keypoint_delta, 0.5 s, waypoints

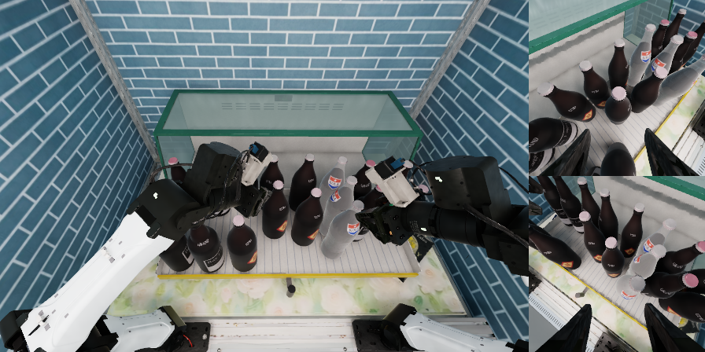R 234 411 255, -39 71 58, 82 -1 57, 59. L -8 433 329, 53 60 60, 75 0 -66, 60. Camera 798, 1 76 65, 100 -1 0

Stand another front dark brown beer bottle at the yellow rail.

R500501500495499497503499502 L527495529487518493493518487
